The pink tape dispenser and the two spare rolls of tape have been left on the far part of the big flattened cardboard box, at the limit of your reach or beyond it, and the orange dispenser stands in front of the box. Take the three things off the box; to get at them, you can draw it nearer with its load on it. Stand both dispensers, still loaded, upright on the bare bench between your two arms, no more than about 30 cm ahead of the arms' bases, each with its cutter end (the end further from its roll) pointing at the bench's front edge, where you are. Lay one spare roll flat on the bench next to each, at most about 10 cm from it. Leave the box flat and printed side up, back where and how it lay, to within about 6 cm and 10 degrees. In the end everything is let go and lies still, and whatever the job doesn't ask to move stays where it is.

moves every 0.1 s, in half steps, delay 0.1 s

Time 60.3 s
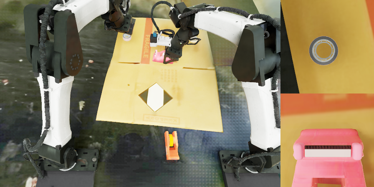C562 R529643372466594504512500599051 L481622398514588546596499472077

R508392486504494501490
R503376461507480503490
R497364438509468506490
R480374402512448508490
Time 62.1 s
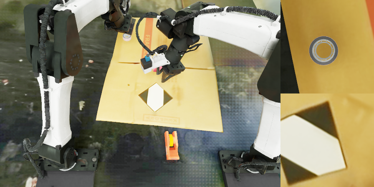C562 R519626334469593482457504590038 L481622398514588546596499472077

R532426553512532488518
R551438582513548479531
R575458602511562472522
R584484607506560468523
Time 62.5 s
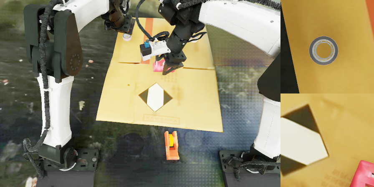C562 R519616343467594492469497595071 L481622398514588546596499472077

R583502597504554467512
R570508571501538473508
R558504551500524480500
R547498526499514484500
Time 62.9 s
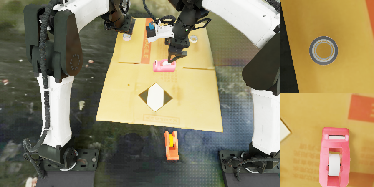C562 R527616358475597501492496600089 L481622398514588546596499472077

R537496516500510488500
R532496506500506488500
R526498508500506490500
R524498510502506489500
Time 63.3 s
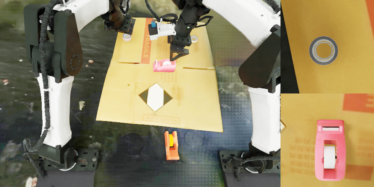C562 R529616359477597501495498600090 L481622398514588546596499472077

R524498510503504491500
R522500508501504492500
R518500507501502494500
R509500504
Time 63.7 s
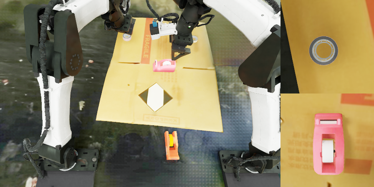C562 R531615360480598502496497600090 L481622398514588546596499472077

hold
hold
hold
hold
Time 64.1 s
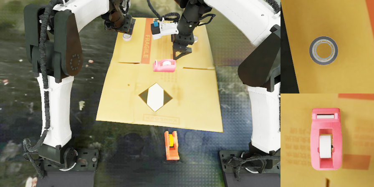C562 R532615360482598502497497600090 L481622398514588546596499472077

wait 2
R488512514507500507500
R479524528514500512500
R480542526513498514500
R478540522515498516500
R477526518516498520500
R477510516516496521500
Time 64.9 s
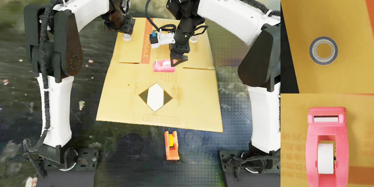C562 R532628360484599499497500600090 L481622398514588546596499472077

R473496517516496523500
R473488517516496521500
R474488515516498520500
R474488513513498518500
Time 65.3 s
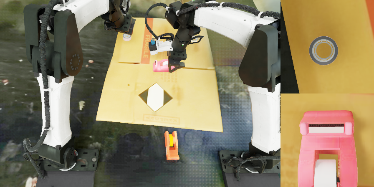C562 R532636360482598499497500600090 L481622398514588546596499472077

R474490511513498516500
R472488511513498516500
R473496509511498516500
R473500507509498515500
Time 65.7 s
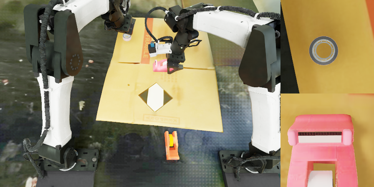C562 R531640361481598501497498600090 L481622398514588546596499472077

R472502505509498515500
R472506503506498513500
R478504492502498510500
R483496485497498509500
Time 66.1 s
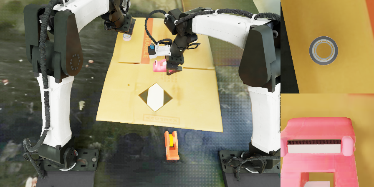C562 R531643361480598502497497600090 L481622398514588546596499472077

R483494485497498509460
R483494485497498509460
R481494487499498508466
R482494491499498508486
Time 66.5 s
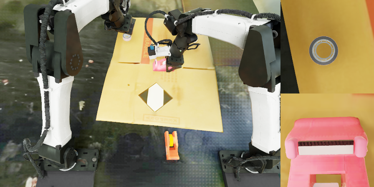C562 R531643361480598502497498600052 L481622398514588546596499472077

R482494491501498508487
R482494493501498508487
R482498491499498508490
R484504491499498506490
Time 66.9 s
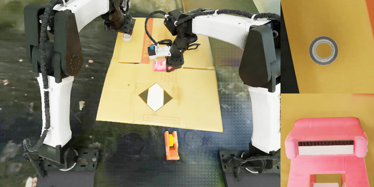C562 R531643361479598502497497600051 L481622398514588546596499472077

R484504491499498506490
R484502491499498506490
R484502491499498506490
R484502491497498507490
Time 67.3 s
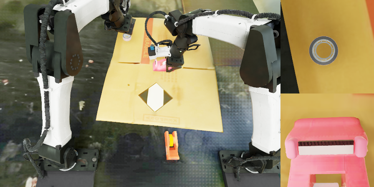C562 R531643361479598502497497600051 L481622398514588546596499472077

R484502491497498507490
R484502491497498507490
R484502491497498507490
R484502491497498507490
R484484491497498507490
R484466491497498507490
R484452491497498507490
R482436493499498506490
R485438495499500506490
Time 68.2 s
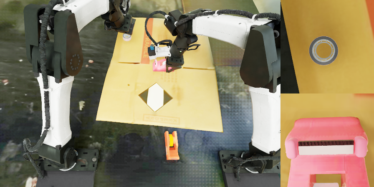C562 R530643360479598501496498600051 L481622398514588546596499472077

R488446502503500506490
R495454507503502506490
R496458509505500505490
R494456511505500505490
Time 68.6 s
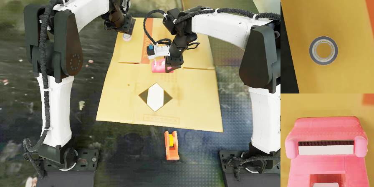C562 R529641358479598499496500600051 L481622398514588546596499472077

R494456511507500507490
R494462511505500507490
R497472507505500505490
R499476506
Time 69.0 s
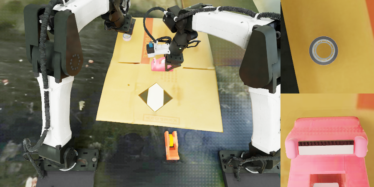C562 R528639359477597500496500600051 L481622398514588546596499472077

R499478506
R501484506
R501492504
hold
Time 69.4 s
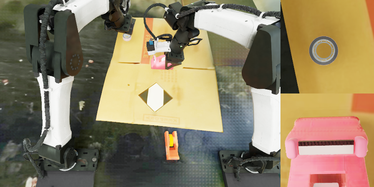C562 R528635359476597502496497600051 L481622398514588546596499472077

R500504500
R500504500
R500504500
R500504500
R500504500
R500504500
hold
R500504502
R500504502
R500504500
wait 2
R500494490
R496484478
R491466451498492498490
R485450428500486498490
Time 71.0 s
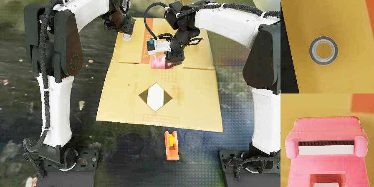C562 R528634359476597502496497600051 L481622398514588546596499472077

R473452393500466498490
R466464370497450496490
R466486358495436495490
R468502357495428495490
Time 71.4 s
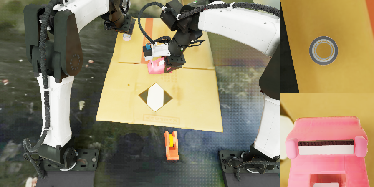C562 R523626345474597501480494598051 L481622398514588546596499472077

R470512357495426495490
R470510359495424495490
R469506361495422497490
R469504361495422497490
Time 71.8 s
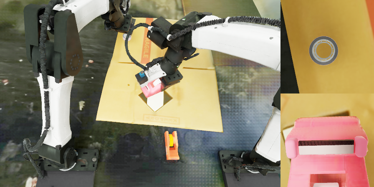C562 R516626323478597491445495584051 L481622398514588546596499472077

R474504358495422497490
R478506358495422495490
R480506357495422493490
R483508359494424491490
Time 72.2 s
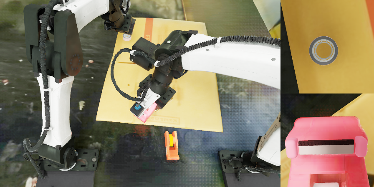C562 R508626303482597484417493555051 L481622398514588546596499472077

R488516364494424491490
R489526372494424491490
R497552403496434489490
R503578428496444489490
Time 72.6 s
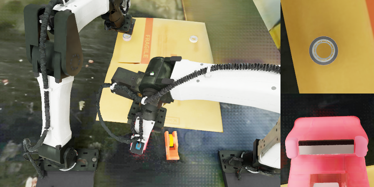C562 R502626282488597479402492519051 L481622398514588546596499472077

R511600461496462487490
R515618483495476485490
R515606493496486487490
R509588494496490491490
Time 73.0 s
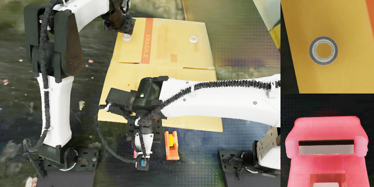C562 R502634276494597477400494500051 L481622398514588546596499472077

R509574494498494490490
R511570494498496490490
R515574493496496489490
R521578492496496487490
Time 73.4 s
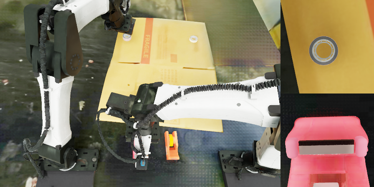C562 R501640276492597478400492498051 L481622398514588546596499472077

R521566492496498487490
R521556492496498487490
R521546490496498487490
R523544490496498487490
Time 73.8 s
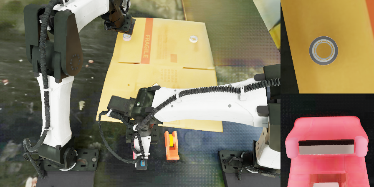C562 R501644277492597478400491498051 L481622398514588546596499472077

R525544489495498485490
R525544489495498485490
R525538489496498487490
R517522493498498490490
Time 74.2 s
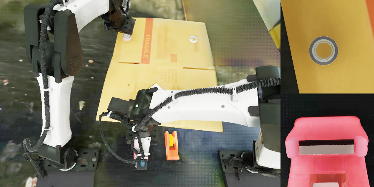C562 R502646276495597477400494498051 L481622398514588546596499472077

R515518493499498492490
R515518493499498492490
R513508494499498492537
R513498496499498492537
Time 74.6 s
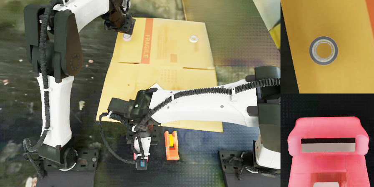C562 R502647276495597477400494498057 L481622398514588546596499472077

R511480496499498492525
R512464498499498492500
R511424502499500492500
R507390505
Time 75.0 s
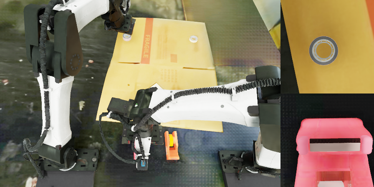C562 R502645276497597476400496497087 L481622398514588546596499472077

R518374523499510496500
R535370538497518496500
R566396571495542495500
R582422603493562495500
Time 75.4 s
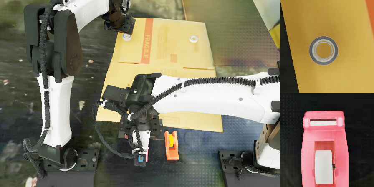C562 R502632279495597475400495501087 L481622398514588546596499472077

R591450620491586497500
R594472617487602498500
R589480612486610501500
R570480615491614508500
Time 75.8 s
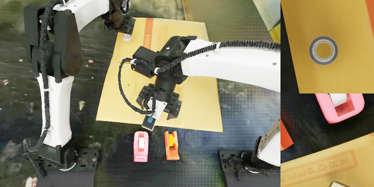C562 R515627299486596474409498542087 L481622398514588546596499472077

R560476621496616513496
R557476626499618514500
R556476628501620516500
R556476632503620516500
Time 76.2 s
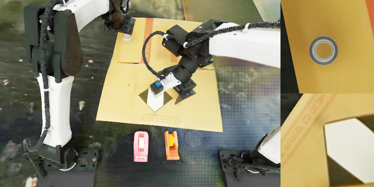C562 R527627318472594483448500585084 L481622398514588546596499472077

R557476634505620517500
R557474638507620517500
R560474642509622519500
R563472647513622516500
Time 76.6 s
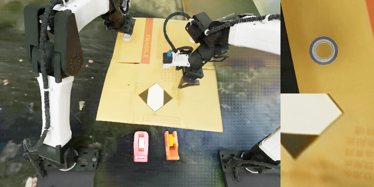C562 R538627338463593501504500600084 L481622398514588546596499472077

R568474650515624514495
R575478655516626509495
R580482662518628507500
R584484672519630505500
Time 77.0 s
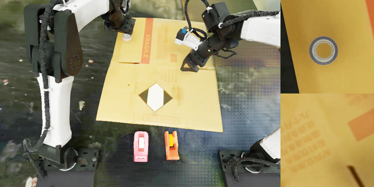C562 R548626356465591524558501582079 L481622398514588546596499472077

R587482675523616502500
R589476675524604500500
R586474659522580500500
R581474642520562498500
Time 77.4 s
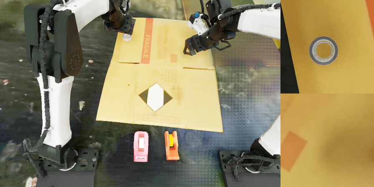C562 R558628378481590540590500544079 L481622398514588546596499472077

R569476610516542497500
R556480583513528496500
R541486547507518493500
R530490529505514493500
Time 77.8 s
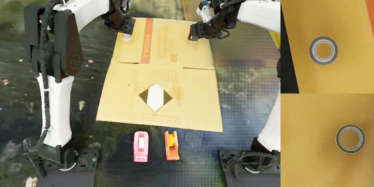C562 R565626393486587548596500528079 L481622398514588546596499472077

R526490520505512493500
R524490520505512493500
R524488520507512493500
R524488522507512493500
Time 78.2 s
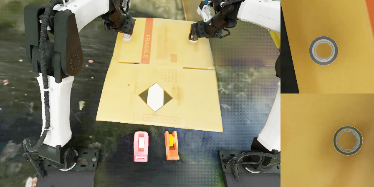C562 R566626393487587547596499528079 L481622398514588546596499472077

R522490518507512495500
R517492515505510495500
R510496510504506497500
R503496508
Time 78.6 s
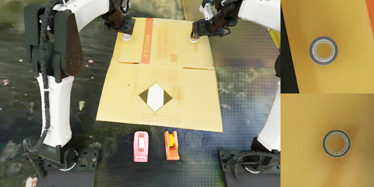C562 R569625395492587549597496523079 L481622398514588546596499472077

R499498504
hold
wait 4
R499510508 L501512506
R499520516 L501524514
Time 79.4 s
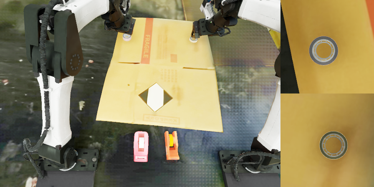C562 R569625396493586550597496522079 L481622398514588546596499472077

R501544528 L501550528498498502500
R503560538 L504574542
R501560540500500502500 L505576548
R497552539 L506564546
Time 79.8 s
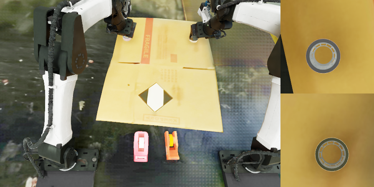C562 R570633399493587549598496521079 L482631400513589543596499472077

R492538536 L506542546508498499500
R490530534506498501500 L507530548510498498500
R491526528 L506524544510498498500
R492526524 L503526538508498499500
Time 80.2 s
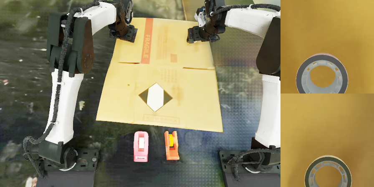C562 R570641404494587549598496521079 L483640404513590542596499472077

R493520516 L499522527506498501500
R494512511 L498516521506498501500
R495510507 L497516517
R494514503 L497520515
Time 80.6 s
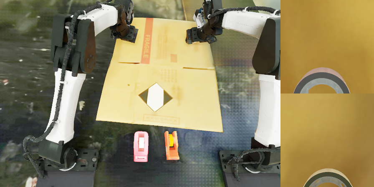C562 R569644406493586550598496521079 L484642407513589544596499472077

R496514501500498500495 L496520511502498502495
R496514499498498500495 L495520507500498502495
R495514497498498500490 L495518507500498502490
R495514497496498501490 L495518505500498502490
